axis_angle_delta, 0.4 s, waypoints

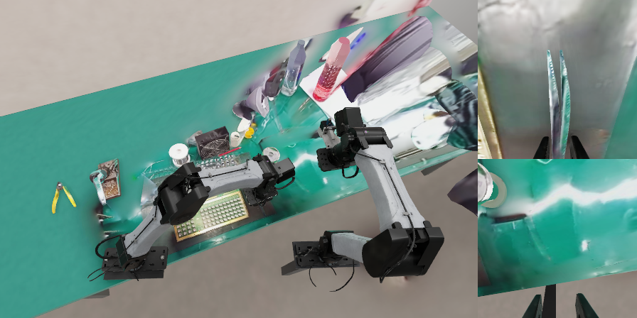R 251 -301 177, 24 3 -97, 15 -99 0, 30. L 189 -99 16, -2 -2 -100, 35 -94 2, 19. Camera -110 -3 895, 47 -3 -88, -3 -100 2

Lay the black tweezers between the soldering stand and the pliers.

right position: 0.0 0.0 0.0; rotation: 0.08 0.10 0.99 0.8; gripper: 3.1
left position: 0.0 0.0 0.0; rotation: -0.50 -0.86 0.00 0.1; gripper: 0.0
